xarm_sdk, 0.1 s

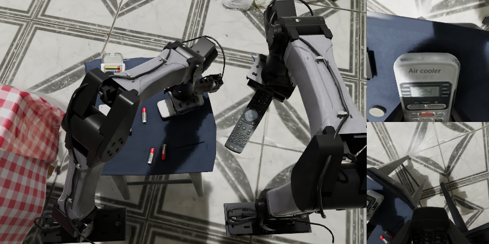R 286 -234 137, 6 -5 -100, -56 -83 0, 42. L 325 -25 2, 5 6 -100, -94 -32 -7, 52. Camera -43 -28 814, 36 0 -93, -4 -100 -1
right.set_servo_cartesian([285.7, -234.2, 137.5, 179.8, -4.6, -33.8])
right.set_gripper_position(385)
left.set_servo_cartesian([324.9, -24.9, 2.2, -176.0, 2.2, -71.0])
left.set_gripper_position(484)

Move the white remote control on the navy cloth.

right.set_servo_cartesian([285.9, -234.0, 137.6, 179.9, -4.5, -33.9])
right.set_gripper_position(204)
left.set_servo_cartesian([324.9, -24.9, 9.4, -176.0, 2.2, -71.0])
left.set_gripper_position(294)
